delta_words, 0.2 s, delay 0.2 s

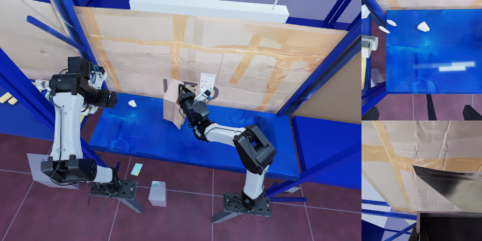R 17 648 600, -35 -15 92, -5 99 14, 3. L -301 619 488, 5 89 46, 99 1 -14, 95. Camera 938, 2 84 54, 100 -3 0

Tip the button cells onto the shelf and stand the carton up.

R right 11 away 13 tipaway 3 ccw 6 tipleft 16 close 3
